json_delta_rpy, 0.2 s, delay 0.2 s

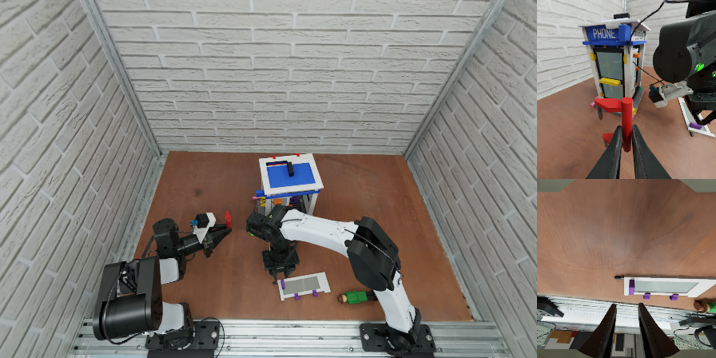R 159 27 63, -31 -4 -95, 20 -98 -2, 27. L 276 200 139, 51 -85 -13, -86 -51 0, 11. Camera -121 68 897, 62 0 -78, 1 -100 1

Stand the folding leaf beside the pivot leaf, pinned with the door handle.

{"right": {"position": {"x": -0.4, "y": -0.2, "z": -0.4}, "grip": 0.32}, "left": {"grip": 0.00}}
